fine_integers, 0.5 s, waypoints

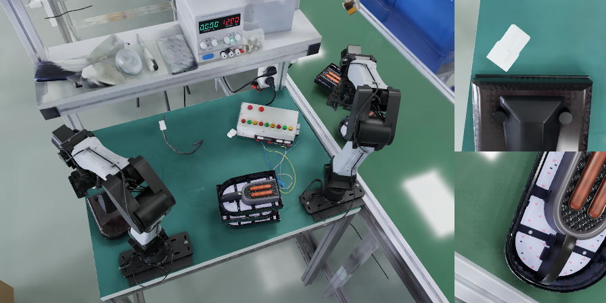R 216 -431 117, 7 -28 -96, -77 -62 12, 78. L 214 381 103, 18 4 -98, 20 -98 0, 78. Camera -425 224 1031, 55 -20 -81, -34 -94 0
21622,-43146,11703,26315,-12354,2703,7842,21380,38068,10296,-30929,-3158,-2921,7821

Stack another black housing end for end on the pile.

21258,-52431,8806,23131,-17283,4262,7832,21366,38059,10284,-30932,-3154,-2916,7884
